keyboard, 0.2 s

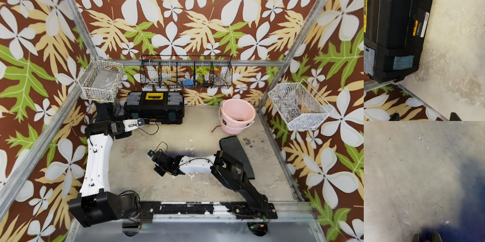R -139 864 355, -48 79 37, 57 -4 82, 8. L -269 605 453, 12 76 64, 21 61 -76, 45. Camera 882, 0 78 63, 100 0 0

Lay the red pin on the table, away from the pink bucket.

R> x8 L> x1
